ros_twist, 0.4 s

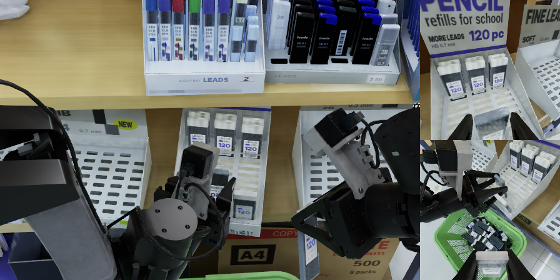R 126 -119 166, 41 63 -66, 67 -70 -25, 32. L 239 -10 88, 89 -43 -14, -43 -90 1, 44. Camera -251 9 717, 67 -1 -74, -1 -100 1

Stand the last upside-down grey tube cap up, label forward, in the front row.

right_twist: {linear: {x: 0.000, y: 0.000, z: 0.000}, angular: {x: 0.00, y: 0.00, z: 0.00}}
right_gripper: {position: 0.028}
left_twist: {linear: {x: 0.002, y: -0.001, z: 0.000}, angular: {x: 0.02, y: 0.00, z: 0.00}}
left_gripper: {position: 0.039}
